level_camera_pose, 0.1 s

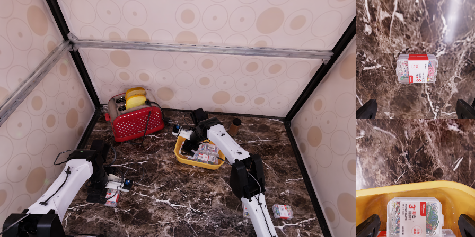R 53 813 520, -43 89 16, 34 -1 94, 92. L -274 766 276, -1 100 -3, -8 -3 -100, 94. Camera 859, 1 76 65, 100 -2 0
R513703380457589516534499594092 L432692319499600497492497400094

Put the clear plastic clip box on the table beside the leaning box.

R512708379458589515534500594091
